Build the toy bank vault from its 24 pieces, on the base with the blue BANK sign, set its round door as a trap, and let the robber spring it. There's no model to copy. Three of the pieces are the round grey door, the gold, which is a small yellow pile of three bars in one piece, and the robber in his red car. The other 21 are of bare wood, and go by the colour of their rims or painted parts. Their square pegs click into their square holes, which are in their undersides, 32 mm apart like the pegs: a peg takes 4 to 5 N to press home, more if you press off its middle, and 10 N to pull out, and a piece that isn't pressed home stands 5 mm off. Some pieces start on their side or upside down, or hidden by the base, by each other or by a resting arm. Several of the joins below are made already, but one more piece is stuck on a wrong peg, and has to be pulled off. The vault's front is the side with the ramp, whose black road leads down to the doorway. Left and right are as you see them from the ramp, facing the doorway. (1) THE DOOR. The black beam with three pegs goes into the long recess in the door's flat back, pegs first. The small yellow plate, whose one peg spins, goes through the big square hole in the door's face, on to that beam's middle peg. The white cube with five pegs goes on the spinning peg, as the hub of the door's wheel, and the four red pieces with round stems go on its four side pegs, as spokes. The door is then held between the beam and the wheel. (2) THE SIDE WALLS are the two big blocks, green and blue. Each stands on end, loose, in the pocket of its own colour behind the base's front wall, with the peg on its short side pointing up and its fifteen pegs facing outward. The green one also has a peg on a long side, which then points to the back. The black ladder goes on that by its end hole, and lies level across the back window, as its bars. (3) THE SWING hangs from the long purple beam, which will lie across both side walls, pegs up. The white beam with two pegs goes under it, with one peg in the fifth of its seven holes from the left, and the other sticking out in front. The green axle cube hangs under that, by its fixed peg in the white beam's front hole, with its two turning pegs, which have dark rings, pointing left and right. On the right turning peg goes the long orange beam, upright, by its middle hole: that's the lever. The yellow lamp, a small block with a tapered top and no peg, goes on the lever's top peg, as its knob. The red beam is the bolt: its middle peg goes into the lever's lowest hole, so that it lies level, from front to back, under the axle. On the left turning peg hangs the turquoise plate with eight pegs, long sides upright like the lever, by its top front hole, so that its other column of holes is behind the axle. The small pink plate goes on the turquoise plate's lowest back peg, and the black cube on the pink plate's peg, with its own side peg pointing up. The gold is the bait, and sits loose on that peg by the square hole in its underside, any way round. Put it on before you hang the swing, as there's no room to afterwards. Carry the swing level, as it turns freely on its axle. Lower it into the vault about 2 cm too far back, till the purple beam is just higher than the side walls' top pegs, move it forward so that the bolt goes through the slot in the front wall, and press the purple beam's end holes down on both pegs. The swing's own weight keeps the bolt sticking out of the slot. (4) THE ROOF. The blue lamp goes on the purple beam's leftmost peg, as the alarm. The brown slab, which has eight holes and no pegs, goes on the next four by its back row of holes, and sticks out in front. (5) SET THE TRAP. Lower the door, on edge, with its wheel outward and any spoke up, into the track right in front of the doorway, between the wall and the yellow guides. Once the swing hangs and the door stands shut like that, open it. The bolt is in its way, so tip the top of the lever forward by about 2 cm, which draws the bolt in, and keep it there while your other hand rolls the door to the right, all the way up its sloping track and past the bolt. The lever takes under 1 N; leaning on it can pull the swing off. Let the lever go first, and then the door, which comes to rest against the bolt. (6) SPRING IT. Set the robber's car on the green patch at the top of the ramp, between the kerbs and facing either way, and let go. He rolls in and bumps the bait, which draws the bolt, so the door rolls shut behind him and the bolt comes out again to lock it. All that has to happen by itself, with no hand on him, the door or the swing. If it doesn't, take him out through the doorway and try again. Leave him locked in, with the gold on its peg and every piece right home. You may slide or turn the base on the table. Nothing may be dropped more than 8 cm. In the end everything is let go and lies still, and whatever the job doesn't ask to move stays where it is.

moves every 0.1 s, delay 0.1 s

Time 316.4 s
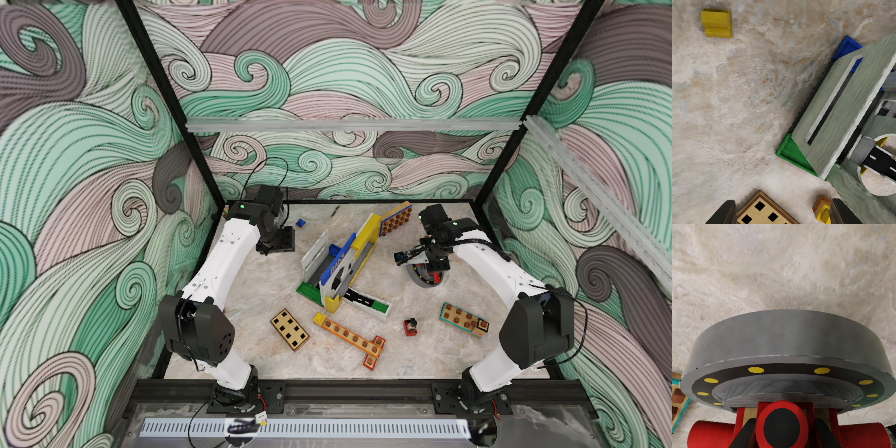C550 R571685364502596528493472596031 L460671367513594531599485502052

R460467504515509524490 L477514506503500513500
R453468504515510528490 L480512503502500511500
R448467505515510531490 L486506501502500508500
R445465507515510533490 L491502500502500505500
R443463509516511534490 L492501499501500504500
